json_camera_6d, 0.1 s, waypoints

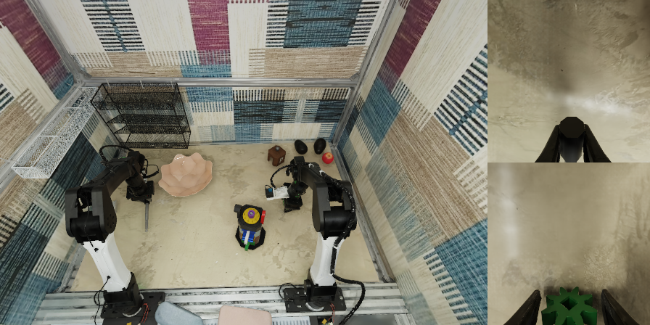R 180 181 982, -24 63 74, -3 -76 64, 60. L -417 161 975, -2 63 78, 97 -17 16, 20. Camera 893, -1 -64 -77
{"right": {"position": [0.180, 0.181, 0.982], "rotation": [-0.970, -0.135, -0.203, -0.028, -0.765, 0.644], "gripper": 0.060}, "left": {"position": [-0.417, 0.161, 0.975], "rotation": [-0.236, -0.761, 0.604, 0.972, -0.172, 0.163], "gripper": 0.020}}

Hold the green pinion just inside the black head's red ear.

{"right": {"position": [0.181, 0.179, 0.982], "rotation": [-0.971, -0.131, -0.201, -0.029, -0.769, 0.639], "gripper": 0.060}, "left": {"position": [-0.417, 0.160, 0.975], "rotation": [-0.244, -0.755, 0.608, 0.970, -0.180, 0.165], "gripper": 0.007}}
